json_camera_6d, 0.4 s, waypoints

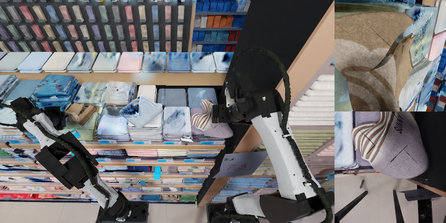R 228 23 654, 3 19 98, 100 3 -4, 93. L -471 16 785, 1 -16 99, -4 -99 -16, 9. Camera 1072, 0 -64 -77
{"right": {"position": [0.228, 0.023, 0.654], "rotation": [0.037, -0.982, 0.186, 0.999, 0.030, -0.037], "gripper": 0.093}, "left": {"position": [-0.471, 0.016, 0.785], "rotation": [-0.999, 0.037, 0.016, -0.039, -0.987, -0.157], "gripper": 0.009}}

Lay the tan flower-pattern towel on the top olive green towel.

{"right": {"position": [0.229, 0.023, 0.654], "rotation": [0.037, -0.982, 0.186, 0.999, 0.030, -0.037], "gripper": 0.093}, "left": {"position": [-0.465, 0.061, 0.790], "rotation": [-1.000, 0.010, 0.013, -0.012, -0.994, -0.111], "gripper": 0.001}}
